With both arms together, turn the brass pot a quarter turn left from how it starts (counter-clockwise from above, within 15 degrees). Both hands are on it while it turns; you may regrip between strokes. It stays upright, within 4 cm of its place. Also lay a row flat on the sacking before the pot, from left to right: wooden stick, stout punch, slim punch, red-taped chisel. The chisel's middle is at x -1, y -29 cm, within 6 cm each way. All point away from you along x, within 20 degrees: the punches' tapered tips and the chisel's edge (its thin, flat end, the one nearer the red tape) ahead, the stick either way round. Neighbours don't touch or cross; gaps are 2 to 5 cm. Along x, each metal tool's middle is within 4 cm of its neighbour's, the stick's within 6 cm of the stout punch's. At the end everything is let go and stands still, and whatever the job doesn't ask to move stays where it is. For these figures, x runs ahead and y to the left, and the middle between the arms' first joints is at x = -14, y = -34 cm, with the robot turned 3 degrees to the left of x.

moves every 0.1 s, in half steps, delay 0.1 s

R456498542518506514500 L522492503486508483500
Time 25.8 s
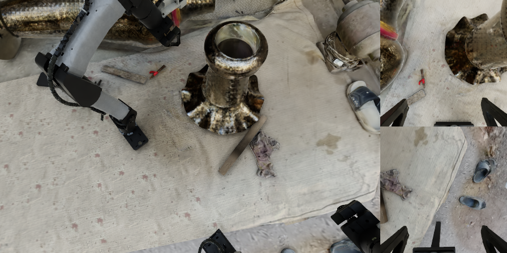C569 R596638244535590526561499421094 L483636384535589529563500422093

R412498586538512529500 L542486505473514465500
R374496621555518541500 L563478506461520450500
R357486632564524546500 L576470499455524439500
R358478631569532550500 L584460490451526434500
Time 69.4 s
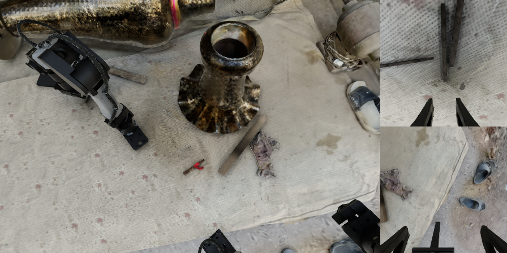C569 R597638245535590527563499422092 L385700363498600499597501475030

L504500499
L504500499
L504500499
L504500499
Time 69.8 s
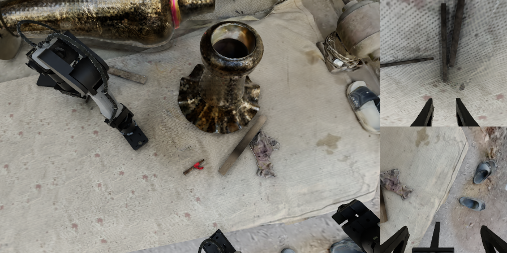C569 R597638245535590527563499422092 L385700364499600499597501476030

hold
hold
hold
hold
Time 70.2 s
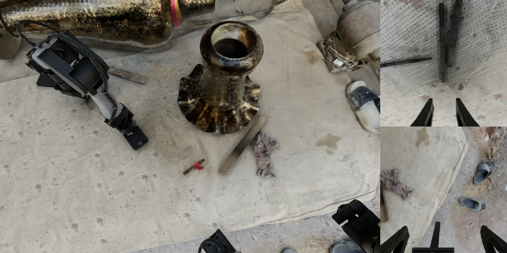C569 R597638245535590527563499422092 L386700363500600499597500476030

hold
L494526505502498503500
L489552509505496506500
L495564504504496505500
L505566496500498500500
L503548498
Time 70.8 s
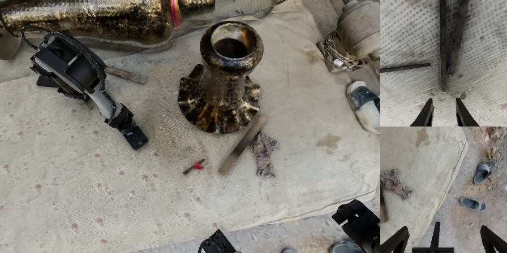C569 R597638245535590527563499422092 L386707363500600499597499477030

L503536498500498500500
L498522501501498502500
L494514502
L497510502
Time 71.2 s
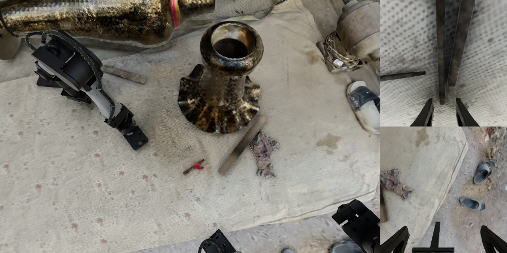C569 R597638245535590527563499422092 L386711363501600499597499478030

L497506502
L498506501
L498506501
L498506501
L498506501
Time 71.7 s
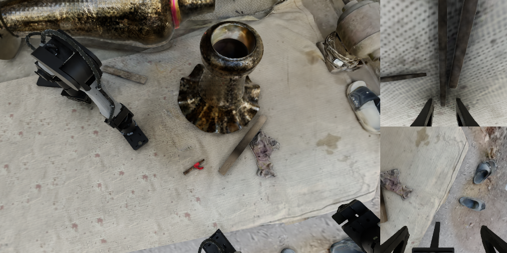C569 R597638245535590527563499422092 L386711363501600499598499478030

L500504500
L502504499
L503504498
L505504496
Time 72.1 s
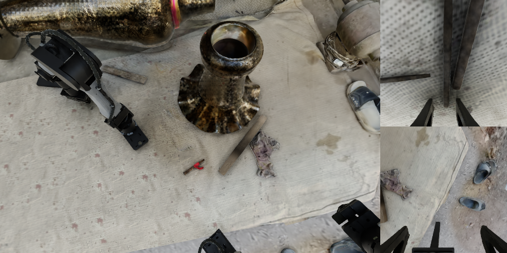C569 R597638245535590527563499422092 L385711364500600500598500478030

L505504496
L503502498
hold
hold
L502502499500500500469
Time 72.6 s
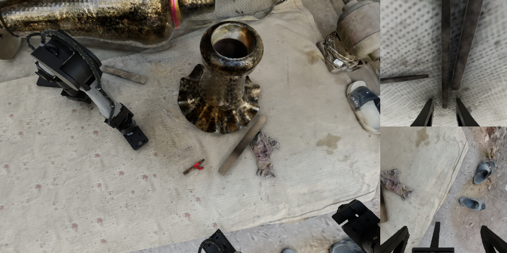C569 R597638245535590527563499422092 L385712364500600499598500478030

L502502499500500500469
L503502498500500500488
L500502497500500500494
L500502497500500500494
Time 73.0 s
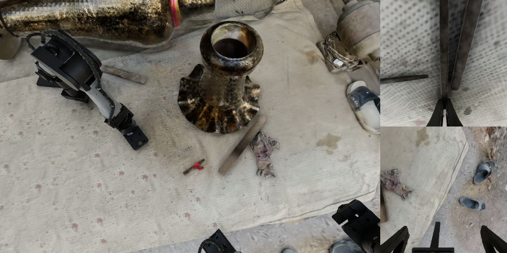C569 R597638245535590527563499422092 L385712364500600500598500478006

L500500497498500501494
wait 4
L517474502501504502495
L531448507501508502494
L569438507500512500495
L600440511499514498495
L638456504497510492494
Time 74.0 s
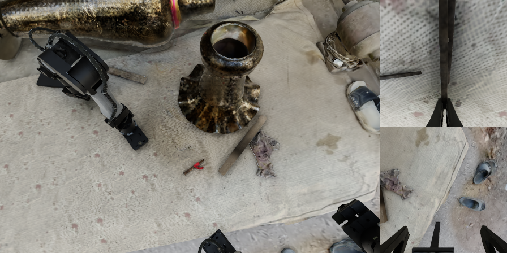C569 R597638245535590527563499422092 L390706365498600501596502474006

L663468497493504488494
L666472495494496489494
L660472497497488492494
L649476493500480497494
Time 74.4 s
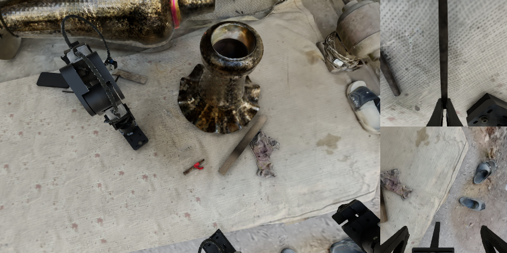C569 R597638245535590527563499422092 L415702368500600501593500463007

L641478489500474500494
L632478478504476502494
L626478470505480504494
L617474455511484504494
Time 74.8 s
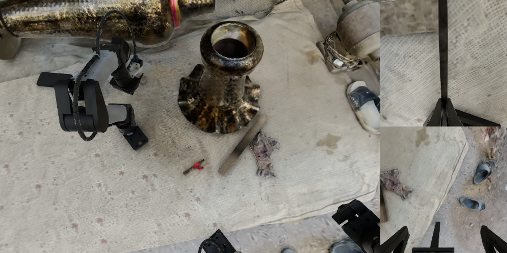C569 R597638245535590527563499422092 L441699367501600503591500459007

L609470448512486503494
L602466433516488498494
L602460426519490492494
L607460409516496485494
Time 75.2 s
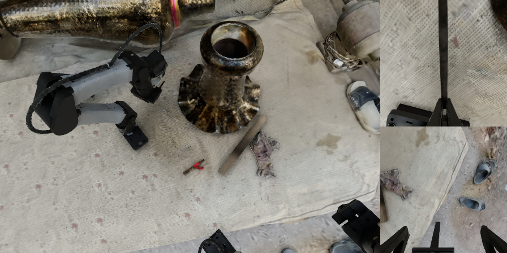C569 R597638245535590527563499422092 L461698355502600505586501449007

L613462397514500479494
L604474373504504479494
L601480356497510480494
L586490350492514483494
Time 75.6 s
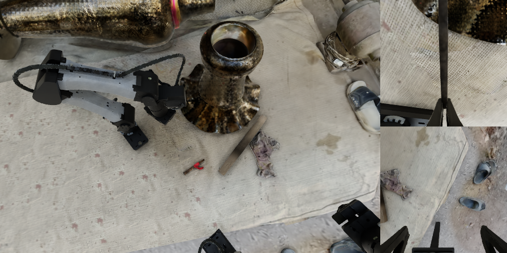C569 R597638245535590527563499422092 L476696333507600506576498435007

L579496345487518487494
L570506352488518491494
L563514357488520497494
L558522379490518497494
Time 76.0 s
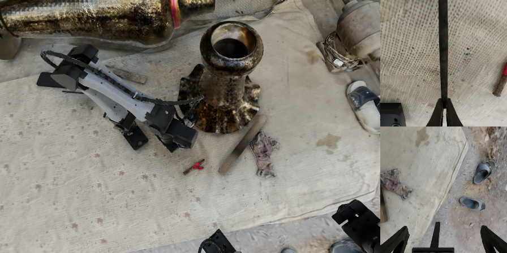C569 R597638245535590527563499422092 L483700309505600501565497424007

L554524397492516496494
L543524428495510496494
L532524450498508497494
L514524479502504499494
